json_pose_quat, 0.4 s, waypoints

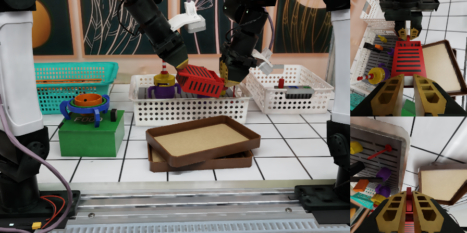R 337 -122 136, 12 30 -95, -95 -23 -20, 9. L 295 -1 199, 29 -54 -79, -96 -21 -21, 14. Camera -572 51 403, 93 -4 -37, -4 -100 0
{"right": {"position": [0.337, -0.122, 0.136], "rotation": [0.159, -0.783, 0.600, 0.045], "gripper": 0.009}, "left": {"position": [0.295, -0.001, 0.199], "rotation": [0.118, 0.716, -0.617, 0.304], "gripper": 0.014}}

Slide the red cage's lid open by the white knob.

{"right": {"rotation": [0.161, -0.785, 0.596, 0.047], "gripper": 0.000}, "left": {"position": [0.273, 0.060, 0.214], "rotation": [0.108, 0.720, -0.615, 0.303], "gripper": 0.000}}
